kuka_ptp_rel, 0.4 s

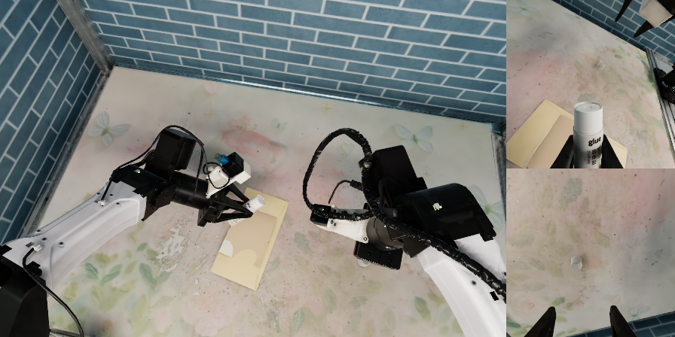R joints 24 103 97 -79 6 -59, 327 -174 171, 12 -4 -99, 99 -11 13, 48. L joints -14 105 68 -22 60 31, 351 61 134, 3 -90 -44, -90 -21 37, 24. Camera 159 6 763, 41 8 -91, 19 -98 0

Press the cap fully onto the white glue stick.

R: PTP_REL {A1 -7.16, A2 0.37, A3 -1.58, A4 -0.48, A5 -2.76, A6 15.07}
R: GRIP(49.6)
L: PTP_REL {A1 -1.59, A2 1.49, A3 0.15, A4 3.56, A5 0.49, A6 31.65}
L: GRIP(12.5)
